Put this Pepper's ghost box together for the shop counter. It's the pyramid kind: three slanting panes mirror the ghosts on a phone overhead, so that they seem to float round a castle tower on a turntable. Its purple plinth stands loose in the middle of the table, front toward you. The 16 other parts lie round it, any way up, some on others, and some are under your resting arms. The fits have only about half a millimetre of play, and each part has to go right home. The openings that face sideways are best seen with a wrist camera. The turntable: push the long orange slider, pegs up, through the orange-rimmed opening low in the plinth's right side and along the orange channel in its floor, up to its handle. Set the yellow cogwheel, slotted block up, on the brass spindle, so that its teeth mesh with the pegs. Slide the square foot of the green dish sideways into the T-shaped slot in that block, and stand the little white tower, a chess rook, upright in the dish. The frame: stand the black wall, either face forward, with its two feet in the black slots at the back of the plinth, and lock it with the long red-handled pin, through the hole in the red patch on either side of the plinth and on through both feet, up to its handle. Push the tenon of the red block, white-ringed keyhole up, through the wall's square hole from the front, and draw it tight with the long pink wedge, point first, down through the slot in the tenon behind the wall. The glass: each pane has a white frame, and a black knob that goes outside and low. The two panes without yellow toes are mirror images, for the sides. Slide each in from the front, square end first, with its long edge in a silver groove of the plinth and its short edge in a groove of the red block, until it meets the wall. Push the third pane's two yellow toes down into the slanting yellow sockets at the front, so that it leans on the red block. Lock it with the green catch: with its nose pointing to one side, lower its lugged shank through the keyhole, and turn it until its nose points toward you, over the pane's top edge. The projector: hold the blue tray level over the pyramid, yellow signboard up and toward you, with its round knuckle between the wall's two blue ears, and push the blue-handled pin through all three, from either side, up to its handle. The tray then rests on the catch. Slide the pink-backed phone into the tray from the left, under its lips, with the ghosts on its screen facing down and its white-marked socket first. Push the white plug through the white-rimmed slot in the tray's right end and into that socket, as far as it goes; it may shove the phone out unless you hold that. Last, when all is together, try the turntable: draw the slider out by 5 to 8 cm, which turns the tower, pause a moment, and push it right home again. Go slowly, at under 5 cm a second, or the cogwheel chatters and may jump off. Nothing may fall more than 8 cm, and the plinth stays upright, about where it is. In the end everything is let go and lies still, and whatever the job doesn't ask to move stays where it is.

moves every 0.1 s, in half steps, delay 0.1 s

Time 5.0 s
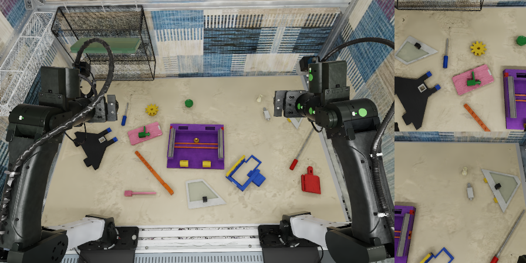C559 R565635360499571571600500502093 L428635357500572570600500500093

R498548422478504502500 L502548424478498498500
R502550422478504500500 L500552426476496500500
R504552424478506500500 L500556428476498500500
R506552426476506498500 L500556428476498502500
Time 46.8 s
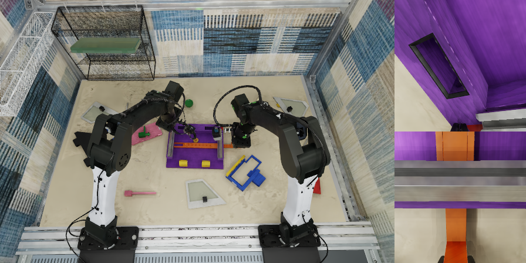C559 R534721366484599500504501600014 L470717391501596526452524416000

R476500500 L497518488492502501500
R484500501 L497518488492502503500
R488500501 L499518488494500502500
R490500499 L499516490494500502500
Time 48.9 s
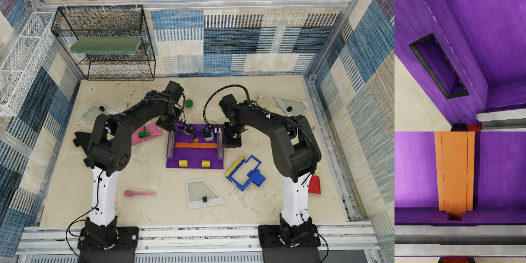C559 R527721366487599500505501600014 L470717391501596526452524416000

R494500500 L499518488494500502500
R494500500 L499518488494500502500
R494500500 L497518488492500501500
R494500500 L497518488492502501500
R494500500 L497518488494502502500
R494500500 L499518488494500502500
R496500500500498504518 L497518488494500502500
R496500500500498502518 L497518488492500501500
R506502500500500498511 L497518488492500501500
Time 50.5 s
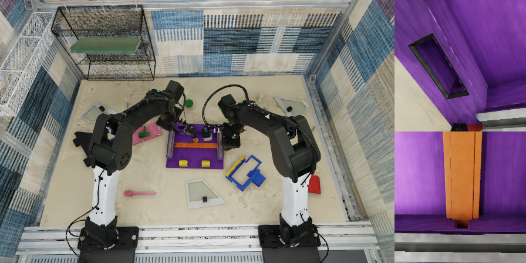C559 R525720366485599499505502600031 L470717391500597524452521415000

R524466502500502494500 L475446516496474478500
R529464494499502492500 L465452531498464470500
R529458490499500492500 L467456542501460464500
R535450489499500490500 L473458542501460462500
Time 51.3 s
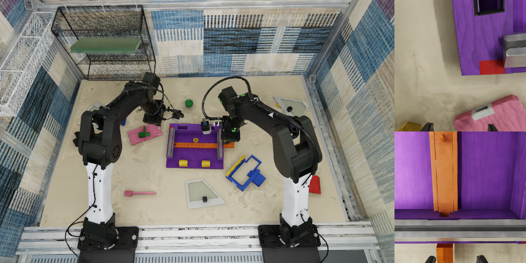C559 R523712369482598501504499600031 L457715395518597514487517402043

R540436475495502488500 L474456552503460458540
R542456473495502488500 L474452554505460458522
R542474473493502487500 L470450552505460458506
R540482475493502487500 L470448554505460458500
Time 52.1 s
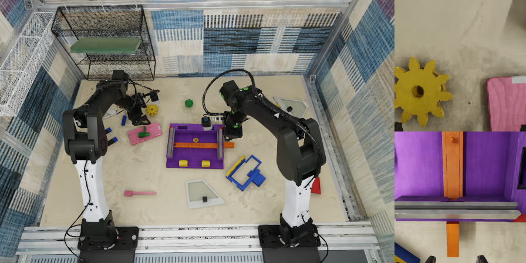C559 R525704368483599500504500600031 L441714403543588519532505405087

R521498492499502492500 L491448535510482477500
R510504495498502494500 L493450534512486481500
R504506496 L492452531511488485500
R502506496 L490454531511490485500
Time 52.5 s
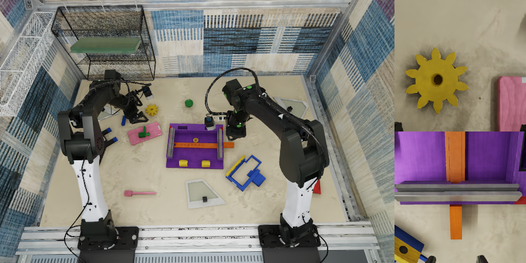C559 R528702367487599501505500600031 L438712405549584523541501409087

R498506498 L490456531509490487500
R498506498 L490456531511490487500
R496504500 L494456530511492491500
R498504500 L500456526513496493500
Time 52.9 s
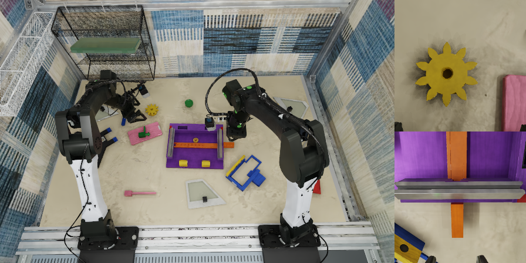C559 R528702366488599500505500600031 L436712406552582524545497411087

L502458524512498495500
L504458524514498497500
R498500504 L502458524514498497500
R498500504 L502458524514498499500
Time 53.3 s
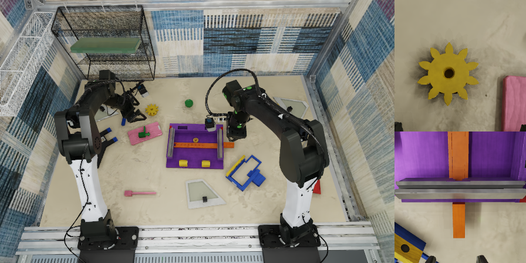C559 R529703366488599500505501600031 L436712406553581525546497411087

R498500502 L502460520512500499500
L501464518510500499500
L501470512508500499500
L502480504
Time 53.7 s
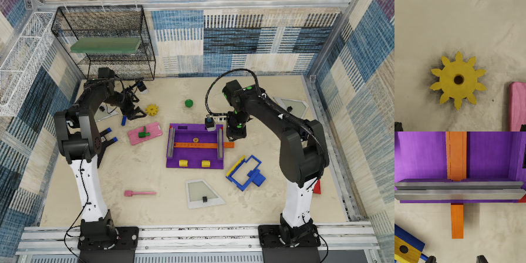C559 R528703366488599500505500600031 L436709409554580528547499412087

L500488500
L500488500
L500488500
L500488500
L500490500
L500496498
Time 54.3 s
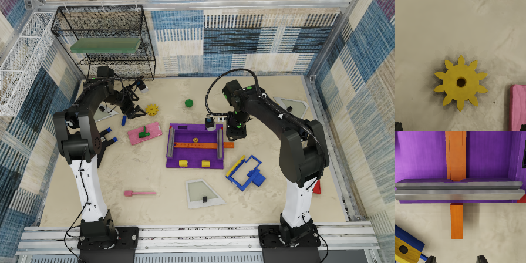C559 R528703366487599500505500600031 L436708409554579529547500412087

hold
L500504498
L500504498
L500504498
L500504498
L500504498
L500504498
L500504498
L500504498
L518526505
L533546513
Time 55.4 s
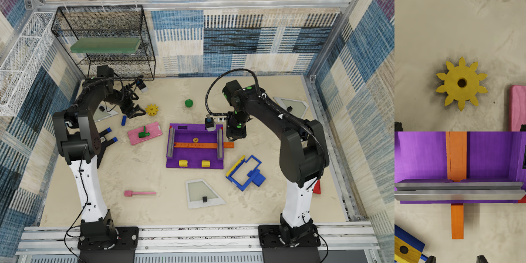C559 R528703366487599500505500600031 L436706409554579530547501412087

L529548514
L535558515
L529570514496502502500
L523580512494500502500
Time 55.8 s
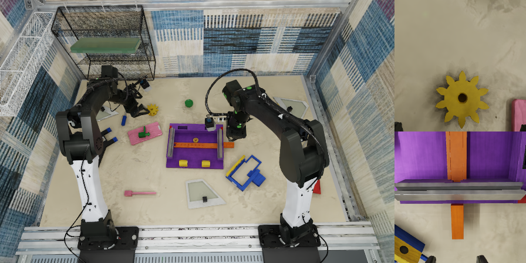C559 R528703366487599500505500600031 L440707411555577532547504412087

L519582508492500501500
L515574507492498503500
L515564507494498504500
L513562507494500504500
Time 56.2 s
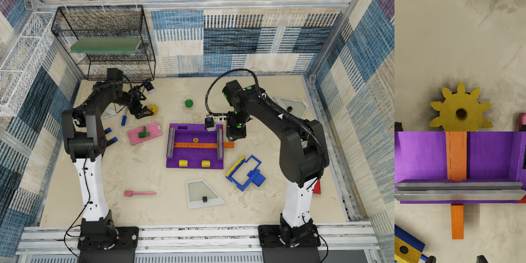C559 R528703366487599500505500600031 L443712413555577531546503411087

L512562505494500504500
L510564505492498503500
L510562505494498504500
L510558505494498504500
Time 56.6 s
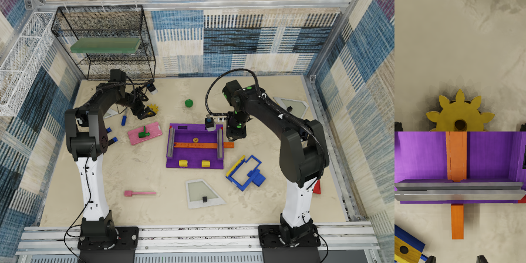C559 R528703366487599500505500600031 L445714414556577531546502411087

L508554505494500506500
L504552500494500506500
L502550500494498506500
L500544500494498506500
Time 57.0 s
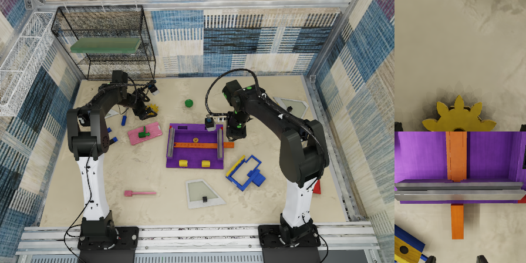C559 R528703366487599500505500600031 L446716414556577531546502411087

L500544500494498506500
L500540498494500504500
L500528500
L500508502
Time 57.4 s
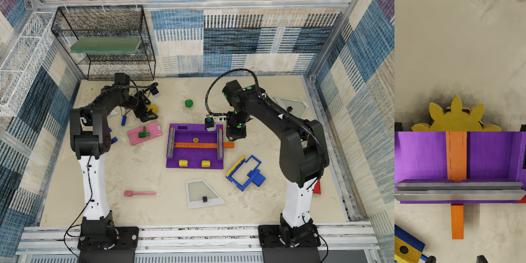C559 R528703366487599500505500600031 L446720414554579529546501411087

L500494506
L500490506
L500490506
L500490504
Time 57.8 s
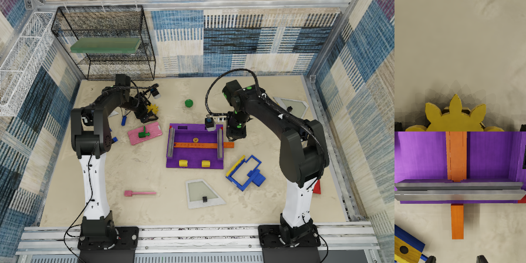C559 R528703366487599500505500600031 L446723414554579528547500411087

L500492502
L500496500
hold
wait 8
L500498498500500500460
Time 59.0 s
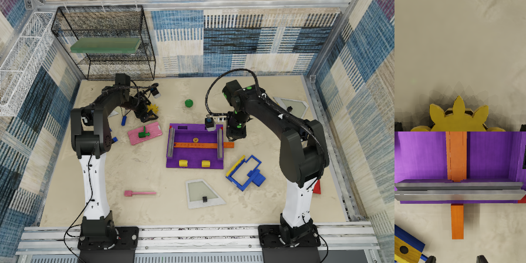C559 R528703366487599500505500600031 L446722414554579529547501411087

L502500498500500500460
L502500498500500500460
L502500498500500500460
L500500498500500500460
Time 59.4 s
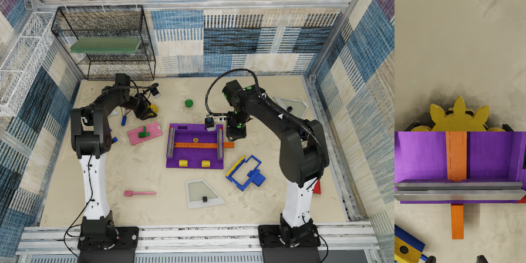C559 R528703366487599500505500600031 L446722414554579529547501411060

L500502498500500500460
R490494497504510504531 L504474496498498498490
R482490495508520507531 L508448495496496496490
R476480496511534511516 L523434486487488489490
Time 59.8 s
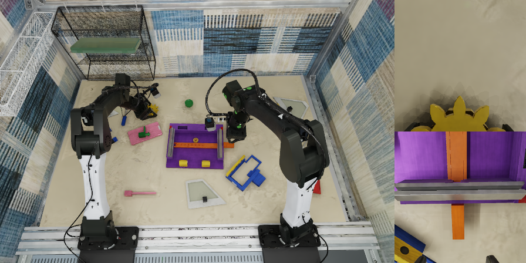C559 R528703366487599500507501600053 L446722414554579529547500412060

R466470501517542515500 L540420479479480480490
R462464503519548520500 L556414474474474474490
R461466505518550524500 L563418469470470470490
R461466505516552525500 L563430465464468467490
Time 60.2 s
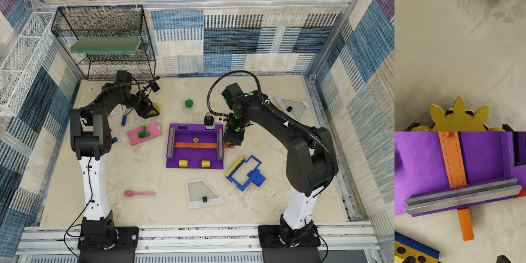C559 R526700363483598509526496597061 L451715411557578526554488417060

R461466509516552527500 L559442459460466467490
R459464507514552531500 L556450454456466468490
R459464507513552533500 L554452452454468468490
R461462505511550535500 L554448454454468470490
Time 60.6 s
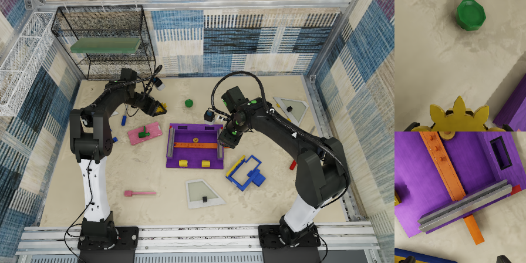C559 R522695362476595519549495587061 L459709406563574522563467430060

R459460507511550537500 L554446452454468470490
R461458505511548539500 L552446450454470472490
R461456505509548541500 L552446450454470472490
R462456503509546543500 L550448452452472474490
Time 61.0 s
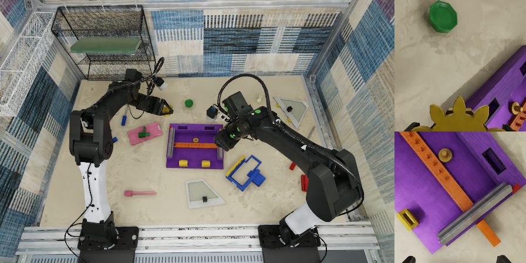C559 R519691359468590528568501574061 L467704400569570516567446449060

R461454505507546545500 L548448450452472474490
R464454503506544547500 L546450449450472476490
R464452503504544546500 L544450445450472478490
R464450501504542548500 L544448447450474478490
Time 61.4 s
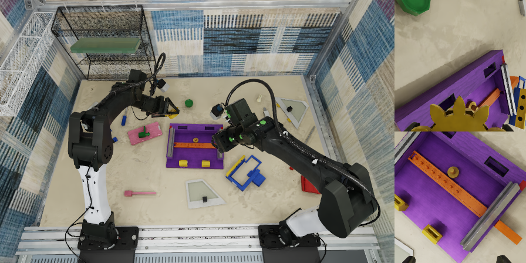C559 R516687357460585536579512560061 L473700394574566511566431469060

R464448501502540550500 L542450447448476478490
R468448501502538550500 L540450447447476480490
R470446500500538552500 L538454445445476482490
R470446498500536554500 L537454441443478483490
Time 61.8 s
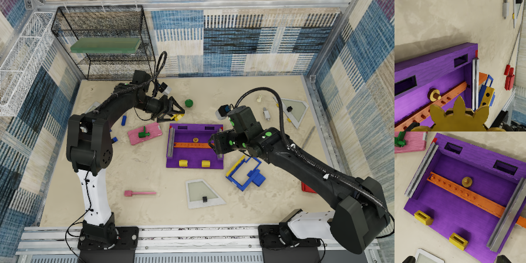C559 R513682353451575543585532541061 L480694386579561505561421498060

R470444496498534554500 L537452441443478483490
R470444496496532556500 L535454441443480483490
R472442496496532556500 L533456438443480485490
R474444494493530558500 L531456440443482487490
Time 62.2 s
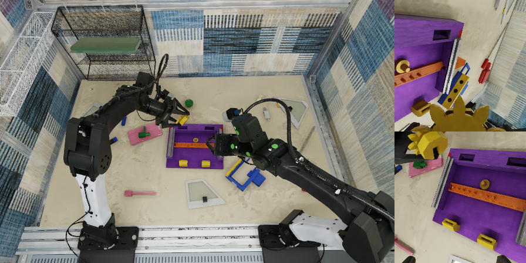C559 R512678349442566548581553526061 L485689378583556498554420525060

R477442492493528558500 L529456440443482487490
R479442492493526558500 L529454440441482489490
R479440490491524560500 L527456438441484489490
R481440488489522559500 L527456440440484491490
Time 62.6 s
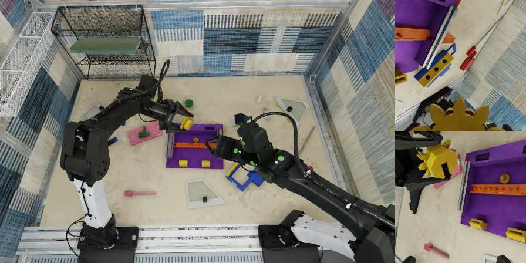C559 R510674344434555552569572511061 L490684370586550492547427550060

R481440488489520559500 L523458440438486493490
R483440487489518559500 L521460439438486493490
R485440485487516561500 L521460437438488495490
R488448495492512548500 L519462435436488497490
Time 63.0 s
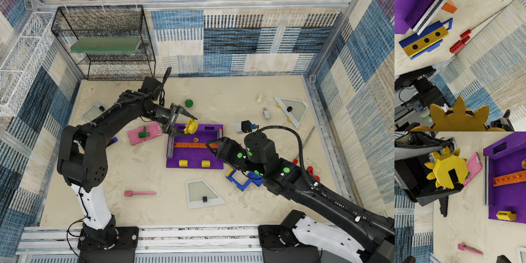C559 R510671340427543553550587498061 L494680362588545485541442571060

R488454505499510532500 L519460437438490497490
R487460511504506520500 L512470453452492498490
R489468511507504515500 L508474454456494499490
R491472511509504511500 L505476456458494501490
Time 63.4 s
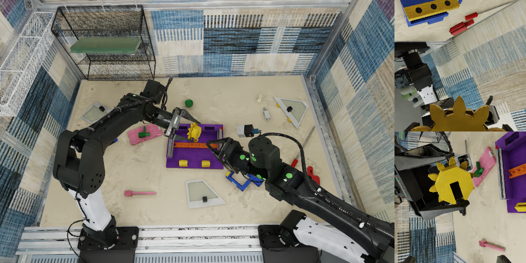C559 R509668338424537554538592492061 L496676355589540479537461584060

R491472511509504509500 L506476454458494501490
R493478509508502507500 L505478462468496499490
R497484510506504504500 L505480468470498500490
R499490510504504502500 L504482472474498500490
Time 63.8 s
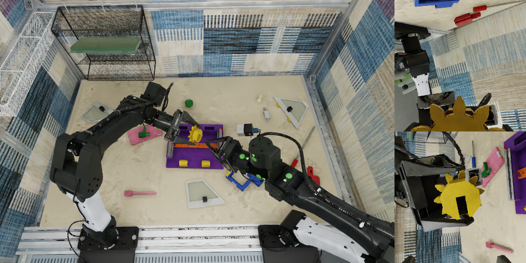C559 R508665339423533555535593493061 L497673350590537476535475590060

R499494508 L504484470474498500490
R500498504 L503482468474500500490
L503482468474500500490
L502482470474500500490
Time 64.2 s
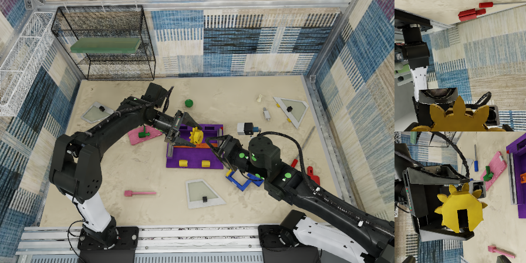C559 R508665340424531556534594494061 L498672348590535474534483593060

L502484474480500498490
L500486478484500499490
L497488482488500499490
L499490484492500499490
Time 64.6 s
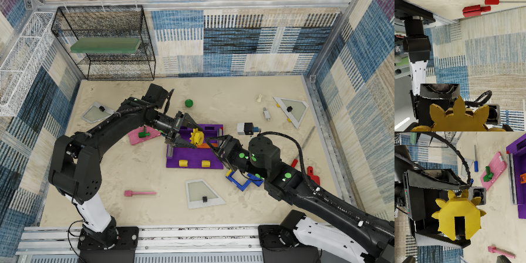C559 R508665340424531557534594494061 L499671346590533472533490594060

L499490484492500499490
L499490486494500498490
L499490490
L500494494
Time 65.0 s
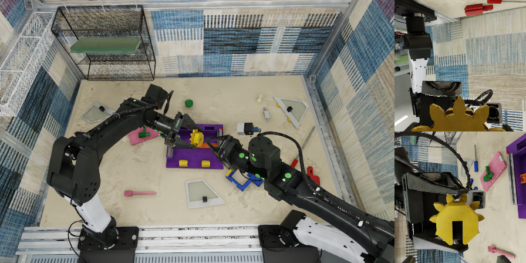C559 R508665340424531557534594494061 L498671345590533471533492594060

hold
hold
hold
hold
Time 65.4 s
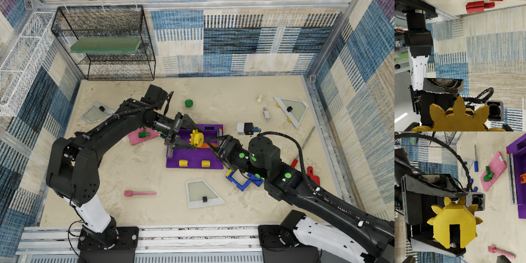C559 R508665340424531557534594494061 L498670344590532471533493594060

hold
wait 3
R485506509500498502500
R473510518
R473508518
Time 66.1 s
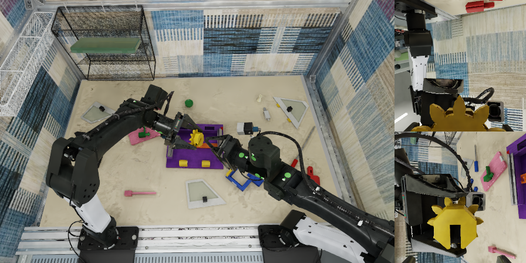C559 R507666340424532556535594494061 L499670344590532471533492594060

R473500518504498506500
R474488520507498511500
R476486518507500509500
R477488516505500508500
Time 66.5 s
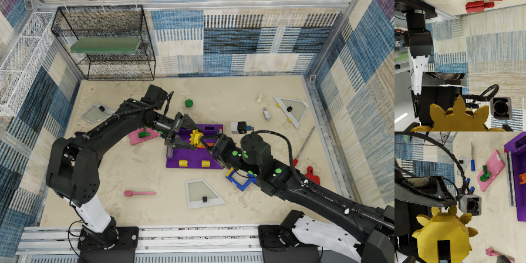C559 R503669343424534555536593493061 L499670344590532471533492594060

R479486514505500508500
R481488517506500506500
R483492517504502506500
R483492515504502504500
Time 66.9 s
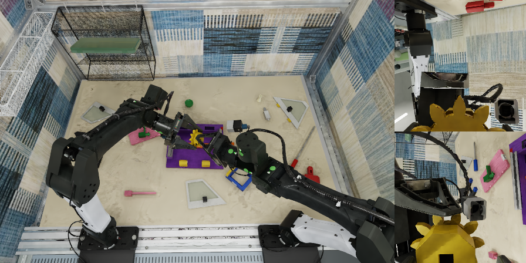C559 R501669344423532555535594493061 L499670344590532471533492594060

R483492515504502504500
R487492515504502504500
R493492511504502504500
R497492508504502504500
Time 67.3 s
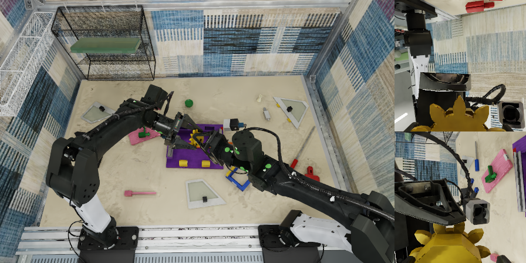C559 R498669346423532555534594494061 L499670344590532471533492594060

R499492508504502504500
R499492508
R500494506
R500496506
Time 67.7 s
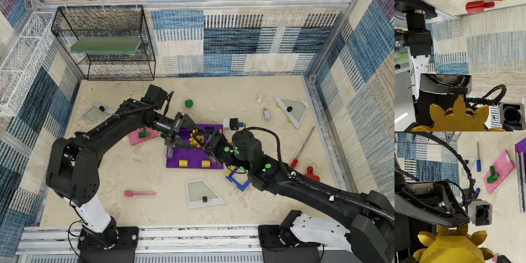C559 R498669346422531555533594495061 L499670344590532471533492594060

R502500506
R502502504
R502504502
hold
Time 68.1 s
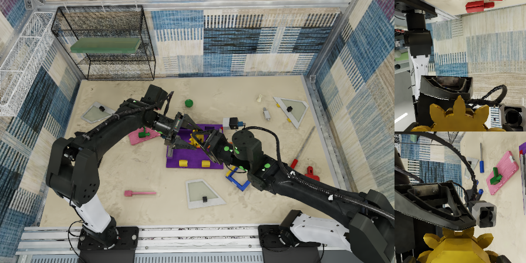C559 R498668346422529555532595495061 L499670344590532471533492594060

R502504500
R502504500
R502504498
R500504498
R500504498
R502504500498500500460
R502504500498500500460
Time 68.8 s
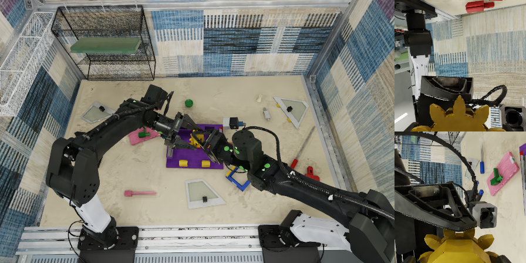C559 R498668347422529556532595495052 L499670344590531471533492594060

R500504498500500500460
R498502496500498500460
R500502498500500500460
R500502500500500500460
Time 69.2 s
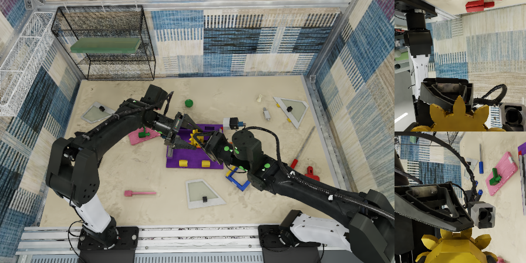C559 R498668347422530556532594495042 L498670344590531471533492594060

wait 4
L500502500500500502520
L500502500500500502520
L500500500500500502518
hold
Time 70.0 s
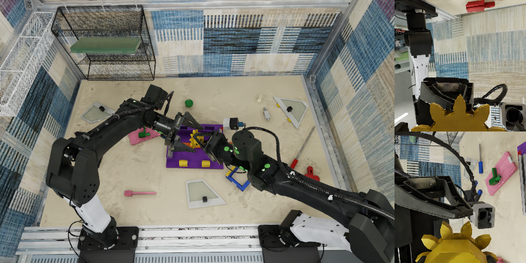C559 R498668347422530556532594495042 L499670344590531471533493594078

hold
hold
L481494511
L465488515502498498500
